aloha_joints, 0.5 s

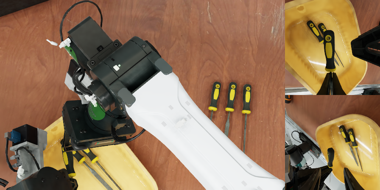R joints 51 133 126 -77 -34 24, 226 122 128, -39 42 -82, 36 -75 -56, 41. L joints -54 56 37 -43 -8 -78, 158 128 102, 36 -29 -88, 36 -83 42, 5. Camera 144 0 756, 28 5 -96, 18 -98 0
[-0.939, 0.981, 0.642, -0.756, -0.132, -1.361, 0.05, 0.894, 2.316, 2.202, -1.346, -0.599, 0.416, 0.45]

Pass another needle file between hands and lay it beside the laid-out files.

[-0.940, 0.958, 0.646, -0.697, -0.132, -1.339, 0.00, 0.921, 2.307, 2.141, -1.251, -0.567, 0.460, 0.46]
